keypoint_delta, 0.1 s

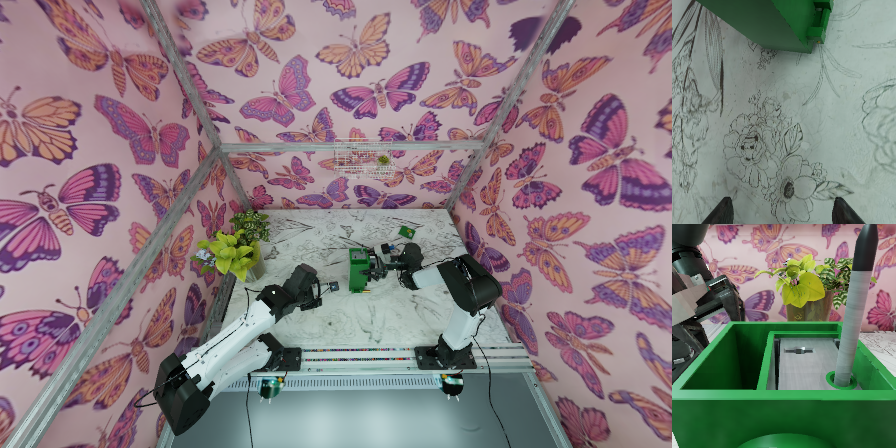R 95 711 403, -100 -1 -2, -2 0 100, 72. L -71 748 312, 35 82 46, 24 39 -89, 56. Camera 889, 0 76 65, 100 0 0

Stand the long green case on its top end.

R501511500500495538501495457 L500500500501502496499498504
